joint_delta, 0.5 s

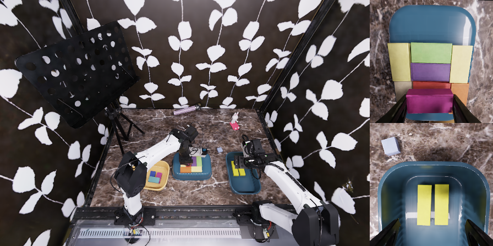R joints 9 66 45 -47 2 9, 248 -270 95, 36 2 -93, 0 -100 -3, 85. L joints -41 103 86 -62 8 48, 265 38 109, 2 -22 -98, -100 0 -2, 61. Camera -101 71 899, 62 -2 -78, -1 -100 2

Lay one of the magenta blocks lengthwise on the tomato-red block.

R500500500500500500499 L502505499504509504490
